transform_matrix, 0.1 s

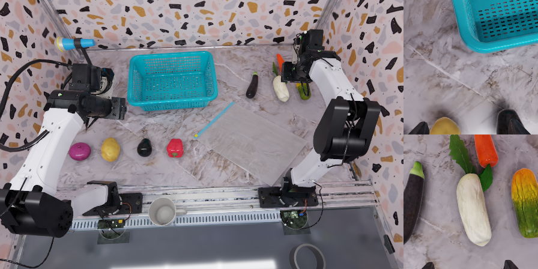R 411 -355 162, 52 -8 -85, -12 -99 2, 50. L 270 273 191, 51 -8 -85, -15 -99 0, 65. Camera -187 8 842, 47 -2 -88, -4 -100 0
right matrix: 0.843 -0.119 0.524 0.411 -0.090 -0.993 -0.082 -0.355 0.530 0.022 -0.847 0.162; gripper: 0.050
left matrix: 0.845 -0.148 0.514 0.270 -0.125 -0.989 -0.079 0.273 0.520 0.002 -0.854 0.191; gripper: 0.065

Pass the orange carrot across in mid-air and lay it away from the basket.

right matrix: 0.820 -0.129 0.557 0.414 -0.105 -0.992 -0.075 -0.355 0.562 0.003 -0.827 0.169
left gripper: 0.066
